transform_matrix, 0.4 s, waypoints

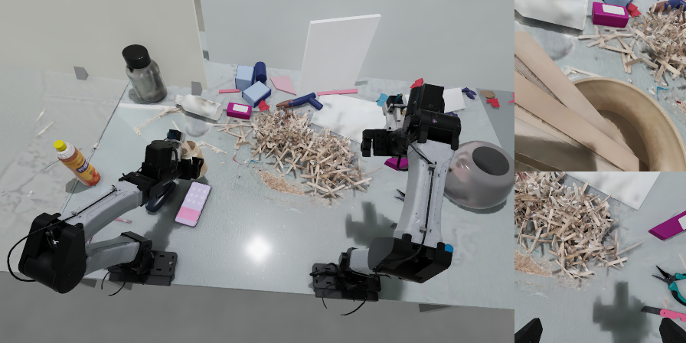R 280 -350 311, 46 2 -89, 3 -100 0, 95. L 312 204 136, 74 -27 -61, -19 -96 19, 80. Camera -190 -44 940, 51 3 -86, 7 -100 1
right matrix: 0.889 0.035 0.457 0.280 0.029 -0.999 0.018 -0.350 0.458 -0.003 -0.889 0.311; gripper: 0.095
left matrix: 0.642 -0.194 0.742 0.312 0.018 -0.963 -0.267 0.204 0.767 0.185 -0.615 0.136; gripper: 0.080

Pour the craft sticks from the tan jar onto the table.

left matrix: 0.721 -0.195 0.665 0.283 0.008 -0.957 -0.290 0.166 0.693 0.214 -0.688 0.128; gripper: 0.039
